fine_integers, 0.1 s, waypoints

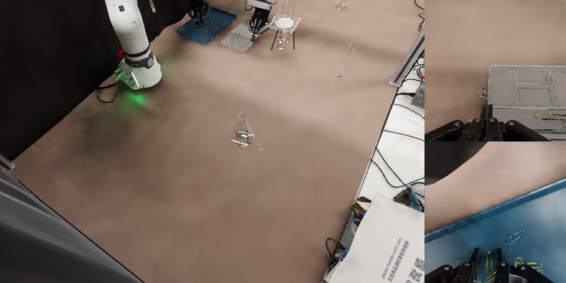R -50 -24 17, 0 0 -100, 44 90 0, 24. L 300 -40 28, 0 -64 -77, -100 1 0, 2. Camera 845 -1142 900, -36 44 -82, 83 55 -7
-5035,-2404,1676,7023,30583,6,2418,29961,-3996,2782,18126,-18239,6572,219

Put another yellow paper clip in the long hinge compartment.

-4961,-2202,1606,7233,30557,-17,2405,29998,-3986,2820,18081,-18294,6592,0
